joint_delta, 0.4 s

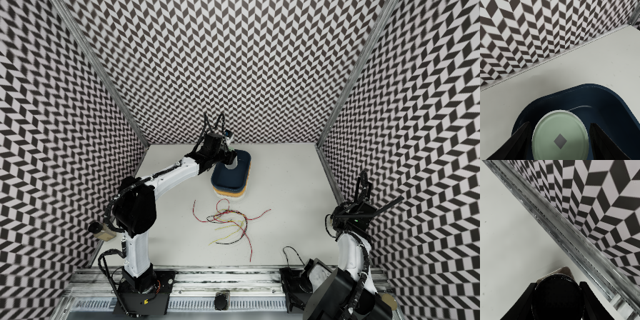R joints -41 59 26 -11 0 0, 224 -496 106, 54 -47 -70, -66 -76 0, 40. L joints -30 118 95 -12 0 0, 510 -1 187, 70 -42 -57, -52 -86 0, 60. Camera -41 -55 796, 63 1 -77, 0 -100 -1

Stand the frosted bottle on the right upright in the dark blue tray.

R498496502494499499460 L501494504492506500502
